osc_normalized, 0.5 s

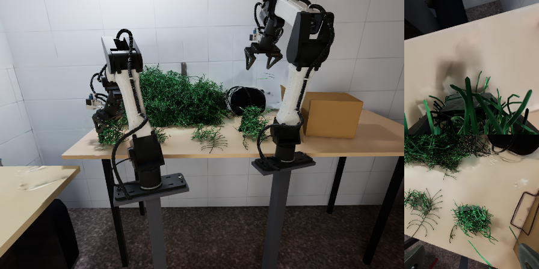R 272 -266 370, 47 3 -88, 3 -100 -1, 94. L 456 374 120, 28 41 -87, 83 -56 0, 80. Camera -587 265 471, 88 -29 -38, -32 -95 -1

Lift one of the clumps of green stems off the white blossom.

[0.000, 0.000, 0.000, 0.000, 0.000, 0.000, -1.00, 0.004, -0.002, 0.223, 0.002, 0.004, -0.005, -0.53]
